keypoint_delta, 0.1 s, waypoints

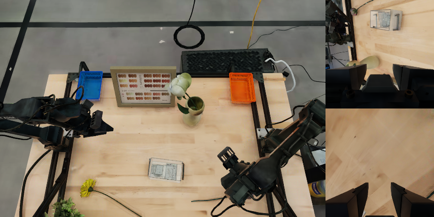R 249 923 161, -14 93 33, 64 34 -69, 31. L -211 792 265, 75 66 -4, -66 75 3, 45. Camera 1047, -1 91 40, 100 1 0

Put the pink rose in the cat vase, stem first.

R518516482503512479494505457 L501500499497504501503497501
